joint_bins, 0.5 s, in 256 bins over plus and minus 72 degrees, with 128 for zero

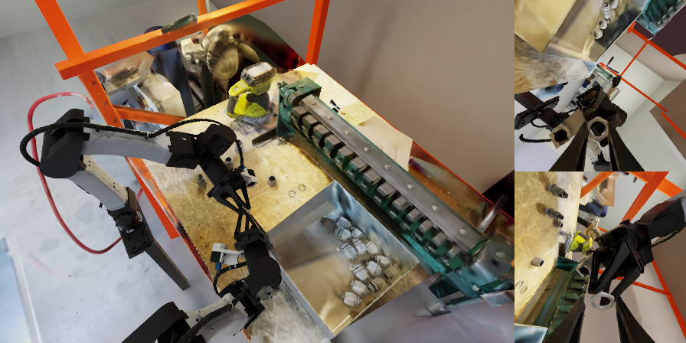R joints 12 84 24 60 -62 -112, 284 -21 205, 29 96 0, -36 11 92, 39. L joints -14 82 49 -8 63 -86, 288 1 208, 12 -95 -30, 57 -18 80, 26. Camera 137 -301 875, 30 47 -83, 85 -52 1

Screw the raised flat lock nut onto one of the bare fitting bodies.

128 128 128 128 128 128 103 128 128 128 128 128 128 0
